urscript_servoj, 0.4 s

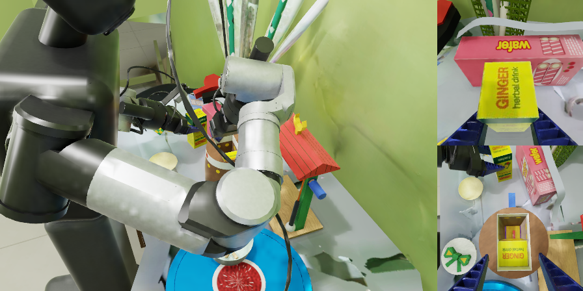R joints -75 -43 48 -107 -90 78 -111, 328 48 277, -7 55 -84, 99 13 0, 65. L joints 39 23 -23 -139 -44 51 27, 263 307 121, 78 33 -53, 38 -92 0, 47. Camera 169 -611 851, 14 73 -67, 98 -19 0
servoj([-1.3140, -0.7511, 0.8464, -1.8741, -1.5686, 1.3571, -1.9341]) # right
rq_move(94) # right
servoj([0.6780, 0.4098, -0.3939, -2.4316, -0.7676, 0.8859, 0.4638]) # left
rq_move(139) # left

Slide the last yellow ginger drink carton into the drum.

servoj([-1.3140, -0.7522, 0.8460, -1.8751, -1.5698, 1.3597, -1.9326]) # right
rq_move(93) # right
servoj([0.7344, 0.5101, -0.3276, -2.5072, -0.6131, 0.8106, 0.3930]) # left
rq_move(252) # left
